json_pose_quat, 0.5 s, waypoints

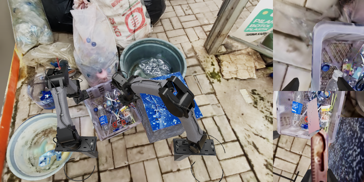R 250 53 19, 11 15 -98, 60 -80 -5, 23. L 393 421 -237, 31 10 -94, 52 -85 9, 59. Camera -167 -28 908, 48 3 -88, 3 -100 -2
{"right": {"position": [0.250, 0.053, 0.019], "rotation": [0.054, -0.945, -0.313, -0.076], "gripper": 0.023}, "left": {"position": [0.393, 0.421, -0.237], "rotation": [0.003, -0.947, -0.276, -0.166], "gripper": 0.059}}

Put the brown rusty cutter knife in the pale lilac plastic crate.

{"right": {"position": [0.255, 0.094, -0.027], "rotation": [0.073, -0.943, -0.308, -0.098], "gripper": 0.000}, "left": {"position": [0.420, 0.433, -0.259], "rotation": [-0.008, -0.942, -0.260, -0.212], "gripper": 0.060}}
